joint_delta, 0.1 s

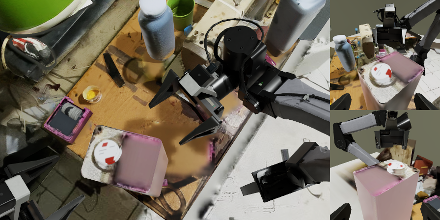R joints 26 72 39 26 -83 -7, 170 -37 269, -32 95 0, 95 32 -1, 91. L joints 13 39 53 -77 79 63, 122 172 300, 30 -94 -17, -95 -31 1, 83. Camera 7 -11 853, 30 -4 -95, -32 -94 -6

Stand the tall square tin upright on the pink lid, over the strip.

done
